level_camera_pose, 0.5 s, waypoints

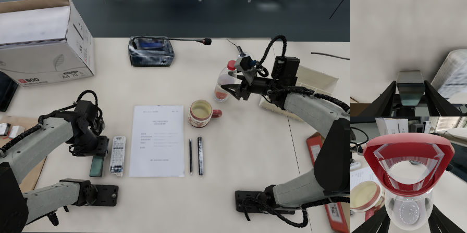R 194 593 357, -80 41 44, 49 1 87, 61. L -295 704 105, 0 98 -21, 100 0 0, 55. Camera 728, 0 94 34, 100 0 0
R548648339420541544549501587061 L426676276500598479600500500055

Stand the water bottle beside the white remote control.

R548633339421542544549502587020 L426663274500598479600500500056
